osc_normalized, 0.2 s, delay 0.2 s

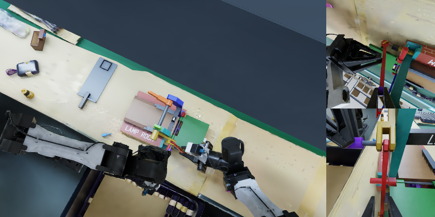R 201 -38 86, -12 91 -39, 99 13 -2, 20. L 160 10 156, 54 -38 -75, -6 87 -48, 10. Camera 64 -26 1053, 24 12 -96, 45 -89 0

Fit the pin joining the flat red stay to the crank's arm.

[0.000, 0.000, 0.000, 0.000, 0.000, 0.000, 0.55, 0.025, 0.000, -0.001, -0.019, 0.002, 0.000, 1.00]
